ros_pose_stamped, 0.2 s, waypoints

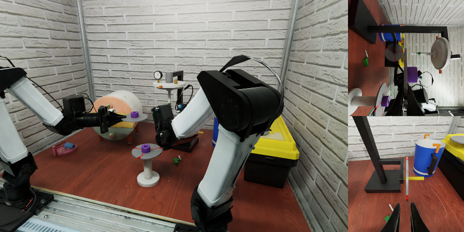R 319 -173 155, 93 -18 -32, -19 -98 0, 15. L 307 92 202, 44 -90 -1, 1 0 100, 4. Camera -350 -300 462, 92 24 -32, 25 -97 0
right_pose: {position: {x: 0.3186, y: -0.1734, z: 0.1546}, orientation: {x: 0.808, y: -0.077, z: 0.582, w: 0.058}}
right_gripper: {position: 0.0152}
left_pose: {position: {x: 0.3071, y: 0.0923, z: 0.2019}, orientation: {x: 0.690, y: 0.165, z: 0.156, w: 0.688}}
left_gripper: {position: 0.0038}

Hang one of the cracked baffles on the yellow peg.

right_pose: {position: {x: 0.3082, y: -0.1945, z: 0.1504}, orientation: {x: 0.808, y: -0.036, z: 0.572, w: 0.136}}
right_gripper: {position: 0.0148}
left_pose: {position: {x: 0.3071, y: 0.0923, z: 0.2019}, orientation: {x: 0.689, y: 0.165, z: 0.156, w: 0.688}}
left_gripper: {position: 0.0000}
